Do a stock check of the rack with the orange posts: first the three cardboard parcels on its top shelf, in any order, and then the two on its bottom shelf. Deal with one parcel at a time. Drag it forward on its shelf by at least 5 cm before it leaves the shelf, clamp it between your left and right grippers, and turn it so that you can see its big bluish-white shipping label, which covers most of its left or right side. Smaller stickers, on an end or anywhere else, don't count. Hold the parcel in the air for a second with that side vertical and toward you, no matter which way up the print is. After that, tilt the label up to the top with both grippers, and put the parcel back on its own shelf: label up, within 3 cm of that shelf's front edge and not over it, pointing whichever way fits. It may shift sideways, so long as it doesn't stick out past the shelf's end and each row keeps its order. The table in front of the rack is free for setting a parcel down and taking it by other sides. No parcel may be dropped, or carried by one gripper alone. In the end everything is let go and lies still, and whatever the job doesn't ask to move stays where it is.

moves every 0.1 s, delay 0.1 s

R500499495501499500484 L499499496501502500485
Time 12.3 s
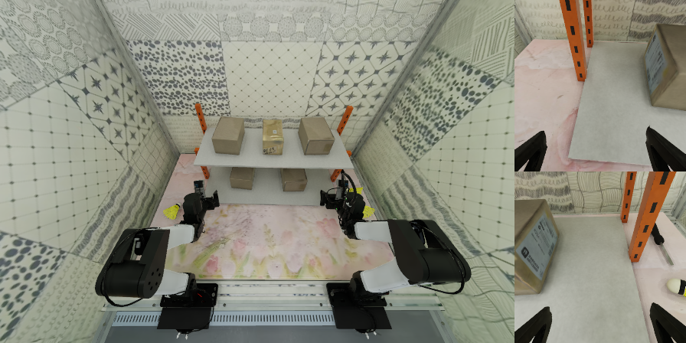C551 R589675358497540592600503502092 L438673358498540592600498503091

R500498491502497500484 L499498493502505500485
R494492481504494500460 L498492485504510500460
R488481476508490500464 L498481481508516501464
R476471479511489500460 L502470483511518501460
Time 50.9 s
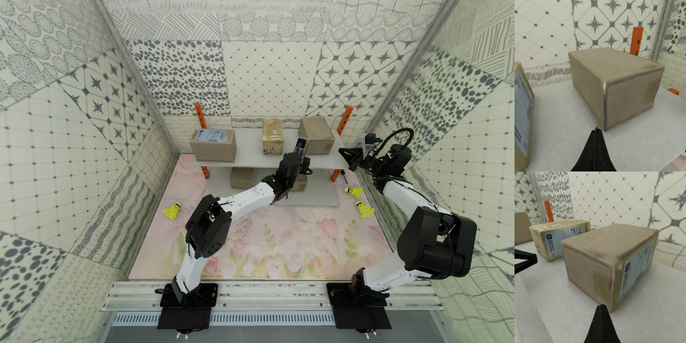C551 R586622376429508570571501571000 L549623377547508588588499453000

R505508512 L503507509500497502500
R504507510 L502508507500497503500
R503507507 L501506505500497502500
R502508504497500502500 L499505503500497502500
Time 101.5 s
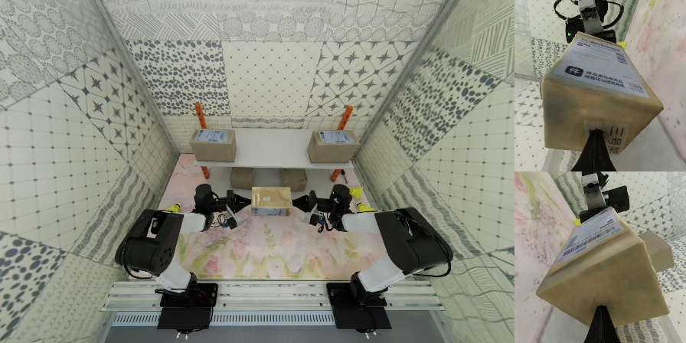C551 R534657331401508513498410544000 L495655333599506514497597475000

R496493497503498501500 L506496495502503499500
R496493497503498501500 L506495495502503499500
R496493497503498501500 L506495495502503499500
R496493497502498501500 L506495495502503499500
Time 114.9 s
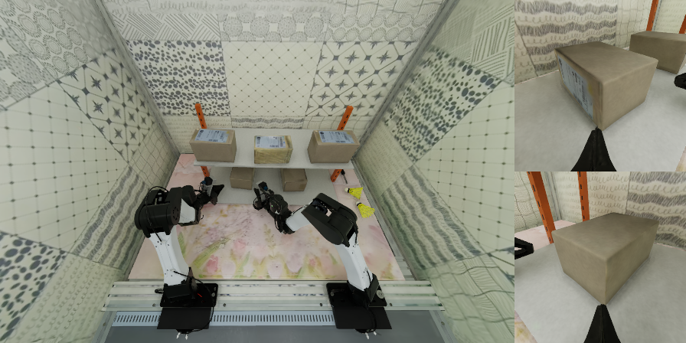C551 R495679363441515579580500560000 L457678371569515570571499430000

hold
R501502499
hold
hold
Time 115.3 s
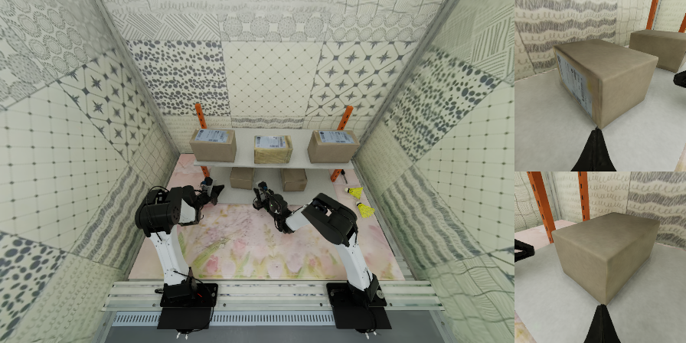C551 R495679363441516579580500560000 L457679371569516570571499430000

hold
R501502506 L502500507
R502503512 L503500514
R502504526500499499500 L507502527499499499500
R502505536 L509505536498498499500
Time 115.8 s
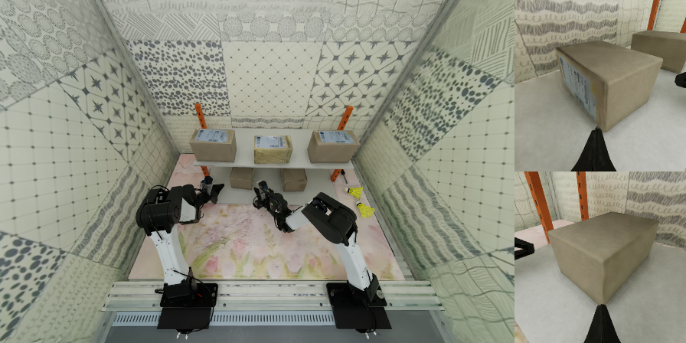C551 R495679366441516579580500560000 L457678374569514571571501430000

R500505528 L509507528496498499500
R499506523 L508509524495497499500
R496507519498498499500 L506510521494497499500
R489505514 L508507517496497499500
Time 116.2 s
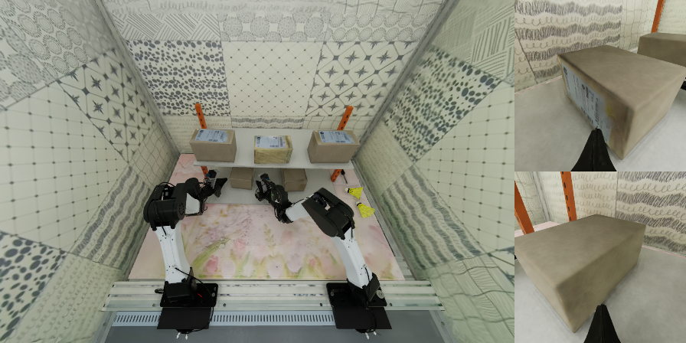C551 R497680377442516580581500559000 L460678383570514570571501429000

R486503509499500499500 L510505510497498500500
R482503502 L515506500497498500500
R479503500499500499500 L519505497497498499500
R480498491500498501500 L519502491498501499500
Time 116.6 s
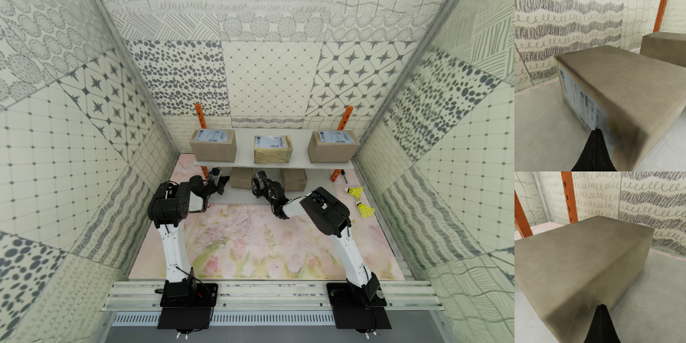C551 R494680381441516579581500559000 L464679386570514570571501429000

R480492482501496503500 L518498485499504498500
R478492466502490502500 L516498471499508499500
R475492451502484502500 L515498459499511499500
R475491455501484502500 L516497463499511499500
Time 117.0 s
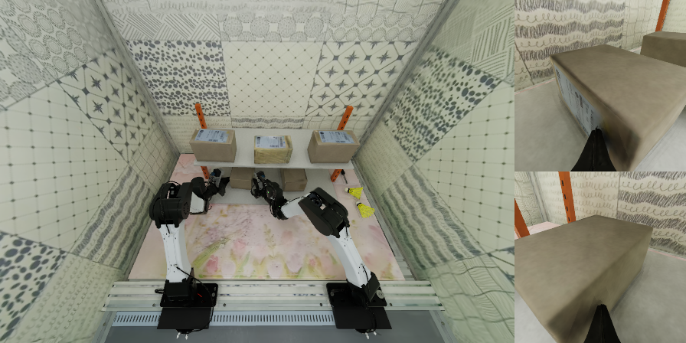C551 R493682379443517580581499558000 L464680383569515571572500431000

R475482452503482503500 L515493459501512499500
R477473450505480505500 L515489455503513499500
R478472450505480505500 L515488455503513499500
R479470448506478506500 L514487453504514499500
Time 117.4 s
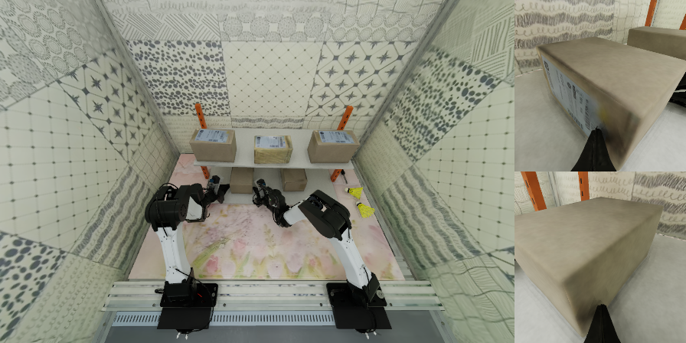C551 R494686367436522573575500566000 L465682371572517567569496428000

R480468447506477507500 L514485452505515500500
R480467450506478507500 L513485455506514500500
R481467452507480507500 L512484456506513500500
R483466453507482507500 L511484457507512500500
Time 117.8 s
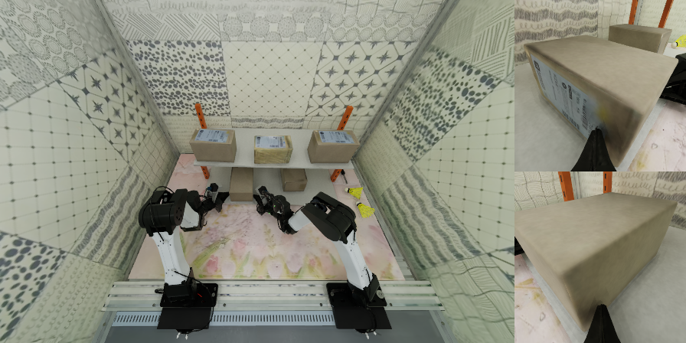C551 R494687357428523565567501574000 L465682361576518563565495424000

R489467464507487507500 L507486466506509500500
R495467477508493507500 L503487478505506500500
R501468492507496507500 L494487494506503501500
R508469500507497506500 L486486504507501501500
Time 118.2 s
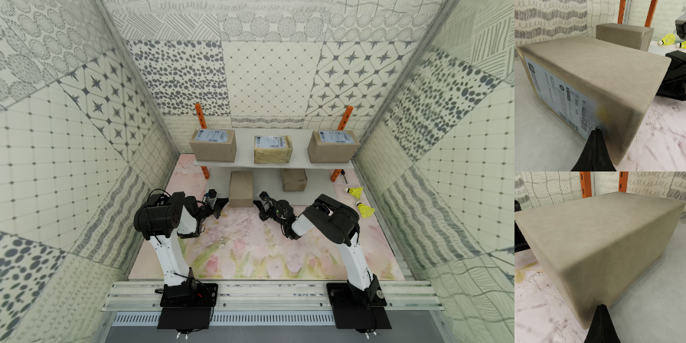C551 R495687349423523560562502579000 L465682353578517560561494421000

R510472512506498505500 L487488516505500501500
R511476521505498504500 L490491526503499501500
R508480519504499503500 L496495520
R500480518504498503500 L500500516
